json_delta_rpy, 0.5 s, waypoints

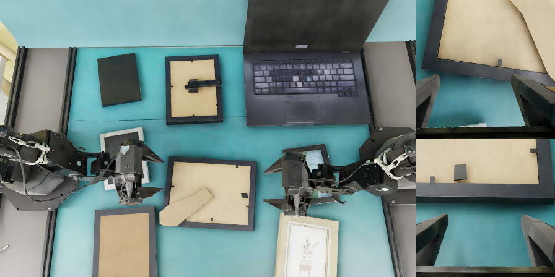R -49 -118 32, 5 70 -71, 100 -8 -1, 65. L -18 156 48, 0 -75 -66, -100 -4 3, 65. Camera -161 32 830, 29 0 -96, -2 -100 0

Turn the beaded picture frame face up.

{"right": {"position": {"x": -4.3, "y": 7.8, "z": 6.4}, "rotation": {"roll": 1.8, "pitch": 0.0, "yaw": 0.6}}, "left": {"position": {"x": -1.9, "y": 6.4, "z": -5.8}, "rotation": {"roll": 0.5, "pitch": -1.5, "yaw": -1.0}}}
